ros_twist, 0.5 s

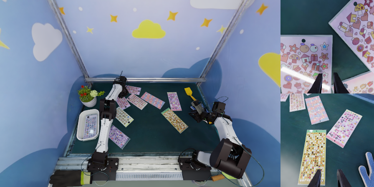R 304 -322 151, 61 44 -66, 58 -82 -1, 28. L 559 217 23, 27 2 -96, 53 -84 14, 20. Camera -123 65 893, 64 -1 -77, 0 -100 1

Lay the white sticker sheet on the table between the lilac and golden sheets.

right_twist: {linear: {x: 0.000, y: 0.000, z: 0.000}, angular: {x: 0.00, y: 0.00, z: 0.00}}
right_gripper: {position: 0.028}
left_twist: {linear: {x: -0.045, y: 0.014, z: 0.063}, angular: {x: -0.01, y: 0.02, z: -0.04}}
left_gripper: {position: 0.025}
